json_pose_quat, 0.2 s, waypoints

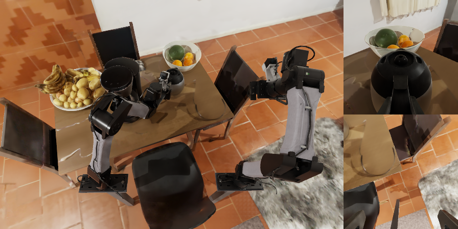R 273 -353 308, 49 1 -87, 0 -100 -1, 92. L 492 18 120, 90 -39 -21, -40 -92 -1, 24. Camera -186 19 885, 53 -2 -85, -1 -100 2
{"right": {"position": [0.273, -0.353, 0.308], "rotation": [0.006, -0.967, 0.001, -0.255], "gripper": 0.092}, "left": {"position": [0.492, 0.018, 0.120], "rotation": [0.125, 0.762, -0.164, 0.614], "gripper": 0.024}}

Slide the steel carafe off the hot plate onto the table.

{"left": {"position": [0.504, 0.014, 0.126], "rotation": [0.139, 0.746, -0.166, 0.630], "gripper": 0.000}}
